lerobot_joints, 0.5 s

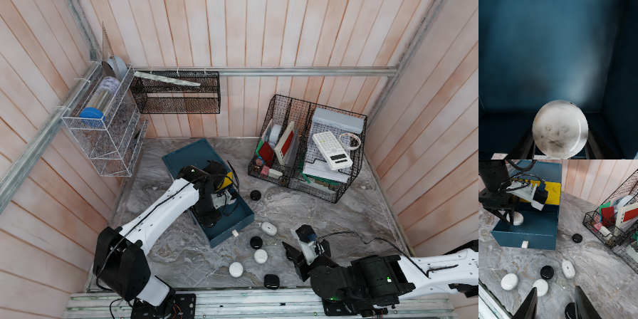R joints 94 48 49 -44 52 33, 118 -81 245, 75 50 -43, 58 -82 5, 38. L joints -31 88 77 -77 0 26, 232 165 144, 2 -2 -100, -85 -53 -1, 48. Camera -111 66 888, 63 -1 -78, -2 -100 0
{"right_j1.pos": 94.1, "right_j2.pos": 48.3, "right_j3.pos": 48.6, "right_j4.pos": -44.2, "right_j5.pos": 52.4, "right_j6.pos": 33.5, "right_grip.pos": 39, "left_j1.pos": -31.4, "left_j2.pos": 88.0, "left_j3.pos": 77.1, "left_j4.pos": -76.9, "left_j5.pos": 0.2, "left_j6.pos": 26.0, "left_grip.pos": 50}

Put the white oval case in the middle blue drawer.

{"right_j1.pos": 74.6, "right_j2.pos": 53.5, "right_j3.pos": 45.8, "right_j4.pos": -39.1, "right_j5.pos": 27.4, "right_j6.pos": 19.7, "right_grip.pos": 45, "left_j1.pos": -31.4, "left_j2.pos": 90.3, "left_j3.pos": 71.4, "left_j4.pos": -70.1, "left_j5.pos": 0.0, "left_j6.pos": 25.5, "left_grip.pos": 45}
